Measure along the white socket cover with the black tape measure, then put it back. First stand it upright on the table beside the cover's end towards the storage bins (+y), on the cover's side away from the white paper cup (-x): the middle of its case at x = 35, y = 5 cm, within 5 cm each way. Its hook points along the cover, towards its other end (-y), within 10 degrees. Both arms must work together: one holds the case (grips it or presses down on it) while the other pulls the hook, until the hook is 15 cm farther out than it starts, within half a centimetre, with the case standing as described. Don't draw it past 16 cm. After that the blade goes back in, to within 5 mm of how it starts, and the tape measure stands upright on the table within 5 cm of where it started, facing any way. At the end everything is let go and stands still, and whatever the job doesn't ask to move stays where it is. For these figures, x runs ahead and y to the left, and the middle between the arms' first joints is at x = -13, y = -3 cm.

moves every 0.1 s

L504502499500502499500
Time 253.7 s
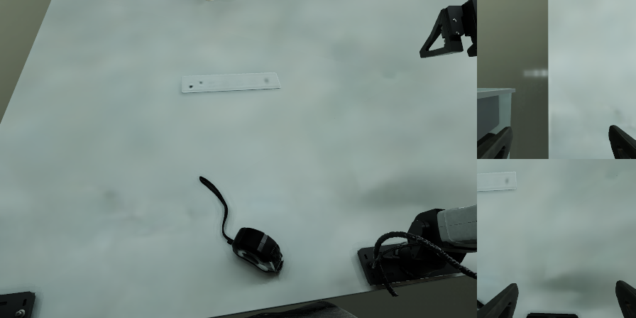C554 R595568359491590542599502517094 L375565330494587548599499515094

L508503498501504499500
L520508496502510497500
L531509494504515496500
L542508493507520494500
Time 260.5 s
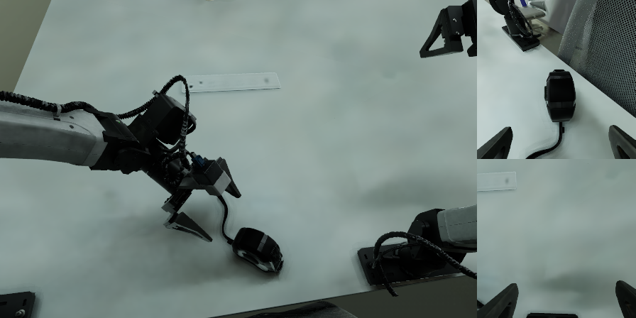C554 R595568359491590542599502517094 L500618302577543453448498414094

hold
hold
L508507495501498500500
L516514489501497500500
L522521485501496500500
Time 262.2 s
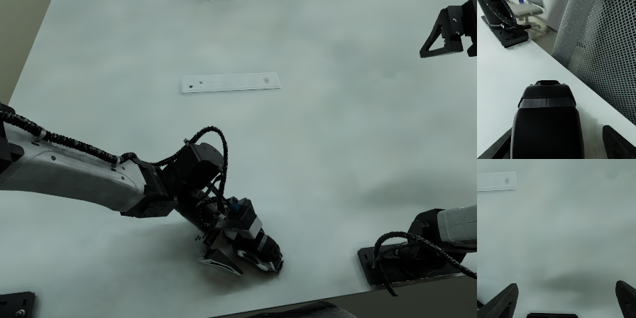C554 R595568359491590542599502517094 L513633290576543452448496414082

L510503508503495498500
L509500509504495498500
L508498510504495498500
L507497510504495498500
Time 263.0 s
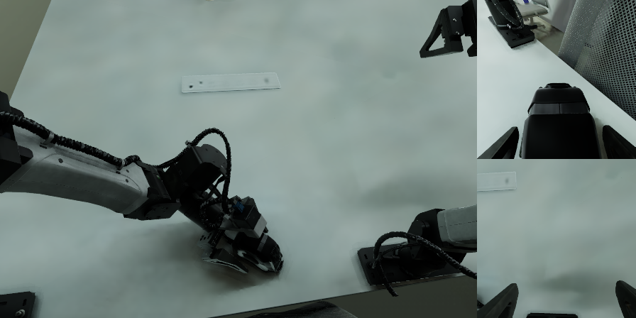C554 R595568359491590542599502517094 L515633292579543456451498413082

L501500503
hold
hold
L498501499
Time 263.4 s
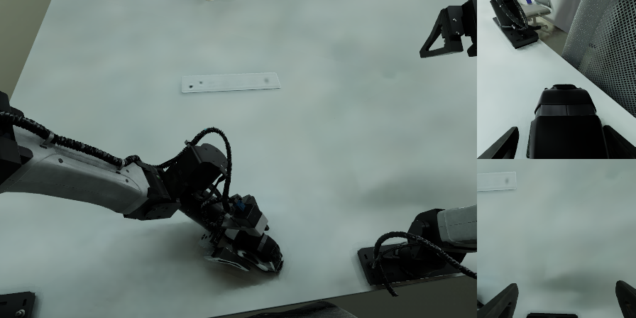C554 R595568359491590542599502517094 L516633292580543457453499412082

L498501499
L498501498
L498501499
L498501498
L498501498
L498501499
L498501498
L498501498
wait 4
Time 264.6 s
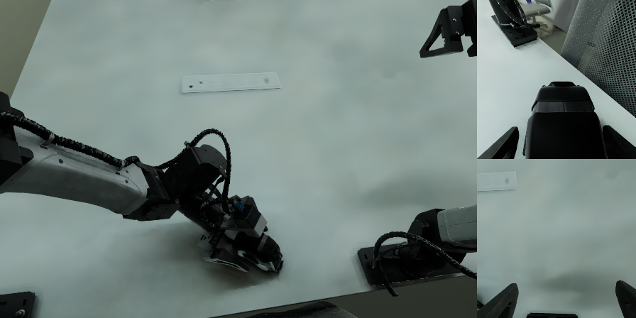C554 R595568359491590542599502517094 L515634292579543457453499412082

L500499500500501500460
L500499500500501500460
L500499500500501500460
L500499500500500500460
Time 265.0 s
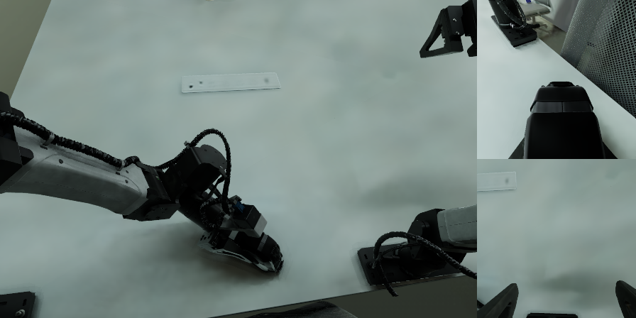C554 R595568359491590542599502517094 L515634292579543457453499412045

L500499500500500500460
L500499500500500500460
R496502502500498501500 L500493501
R492504503501496501500 L500488502500500499490
R480511508502491503493 L497474508499500498490
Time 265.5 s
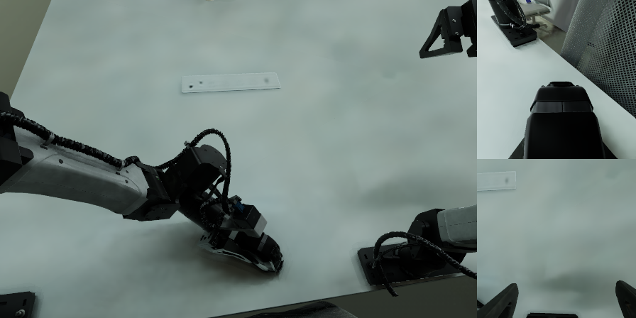C554 R594569359491591541598502517092 L515634292579543457453499412045

R469517512504487505493 L494460513498499497490
R472511511505488504500 L495461510498500496490
R470507513507487505500 L494454519500498493490
R466505516509485506500 L493447526501498490490
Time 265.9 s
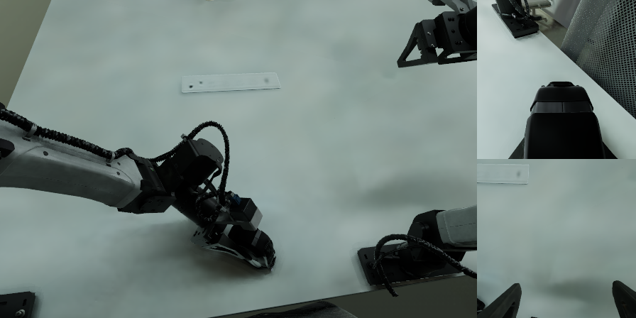C554 R587575362483591539596505528088 L511633294577547457456492411045

R464508515509484507500 L493442527502498488490
R462509515509483507493 L489444533503497486490
R462508517509482507493 L486449534504497486490
R460507517509482508500 L483455534504497487490
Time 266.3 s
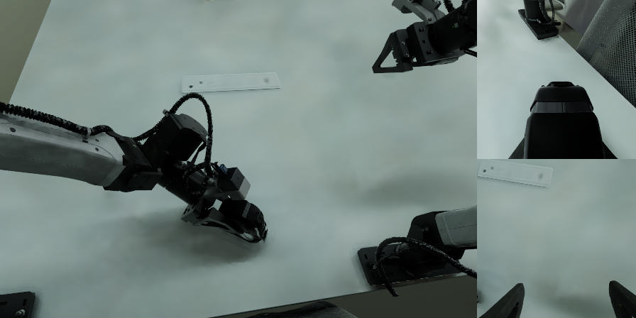C554 R577580365473588539590509542081 L506627305582546465464492407045

R460509518509482508500 L480461534503497488490
R460513518508482508500 L478463533503497489490
R460515519507482507500 L478464533504497489490
R469510516506486506500 L485464523505500488490
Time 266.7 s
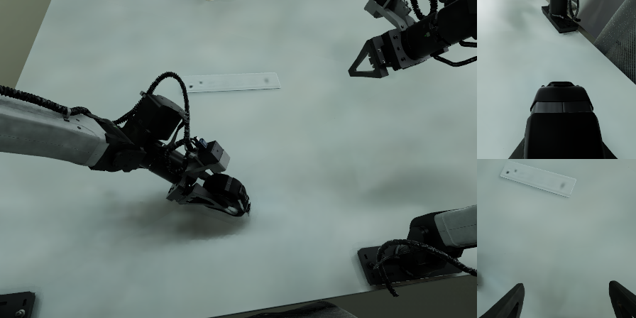C554 R568585368464585539583511555081 L499626316584546472473491404045

R469509515506486506493 L486463523505500488490
R467510515506485507493 L484464525505500488490
R461514515506482507500 L480464531505498489490
R468512512504485506500 L485463526506499489490
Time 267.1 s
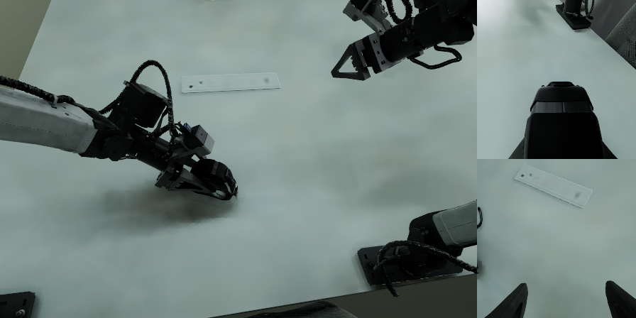C554 R559589372455581536574512566075 L491627326586546479481491402045

R468511512505485506500 L485463527506499489490
R466511512506484507500 L486461529507499488490
R461515513506482508500 L483460535507498488490
R468513510504486507500 L488460531508499488490
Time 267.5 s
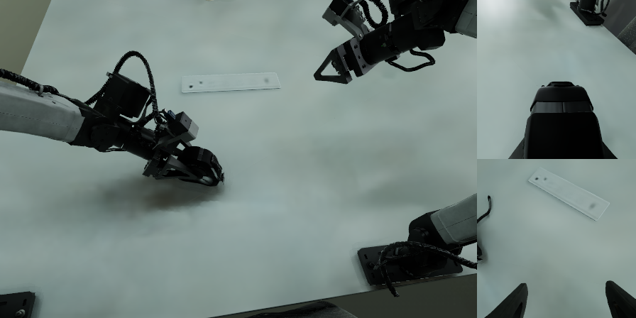C554 R551594376447578533565513575075 L484627334587547485488490401045

R468512510505485507492 L489460534508499488490
R466510511506484507492 L489461534508499488490
R461514512506482508500 L485462539508498489490
R468511509504485506500 L488466533507499489490
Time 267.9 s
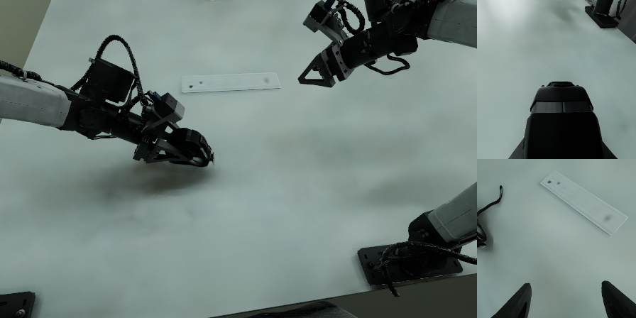C554 R543599379441576527555513583067 L477624344589545493496494400045

R468508510505485507500 L487470533506499490490
R465505511507484508500 L487475533505499491490
R459506514508482509500 L483477537505498491490
R466502512507485508500 L486477532505499492490
